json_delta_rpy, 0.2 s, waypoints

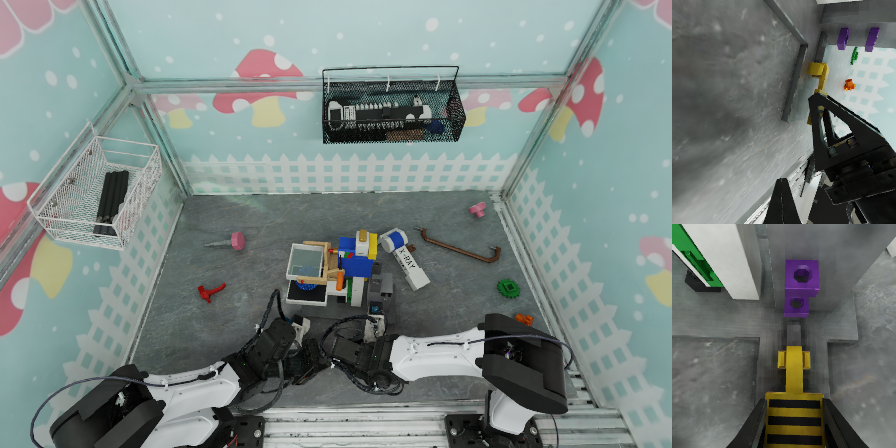R 200 -52 39, 65 -8 -75, -8 -100 4, 39. L 145 55 54, 22 -81 -55, 18 -52 83, 0. Camera -121 48 892, 63 -1 -77, -1 -100 0

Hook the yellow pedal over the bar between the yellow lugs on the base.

{"right": {"position": {"x": -0.5, "y": 0.2, "z": -5.7}, "rotation": {"roll": 0.0, "pitch": -2.7, "yaw": 0.0}, "grip": 0.00}, "left": {"position": {"x": -0.3, "y": 0.3, "z": -0.4}, "rotation": {"roll": -0.1, "pitch": 0.2, "yaw": -0.3}}}
